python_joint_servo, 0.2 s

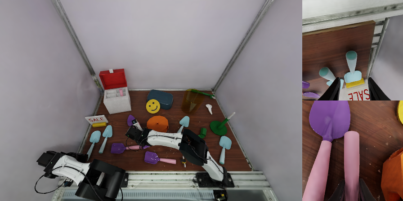R joints 67 132 99 -32 31 30, 287 142 30, 60 10 -79, 42 -89 21, 19. L joints 76 60 38 -53 18 -100, 103 483 81, 37 15 -92, 8 98 19, 49. Camera -49 63 800, 64 1 -77, 0 -100 -1
right.servo_j([1.164, 2.299, 1.725, -0.566, 0.545, 0.523])
right.gripper.move(0.019)
left.servo_j([1.319, 1.048, 0.657, -0.925, 0.313, -1.753])
left.gripper.move(0.049)

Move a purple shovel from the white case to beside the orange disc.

right.servo_j([1.161, 2.308, 1.703, -0.588, 0.568, 0.520])
right.gripper.move(0.000)
left.servo_j([1.322, 1.049, 0.656, -0.930, 0.316, -1.748])
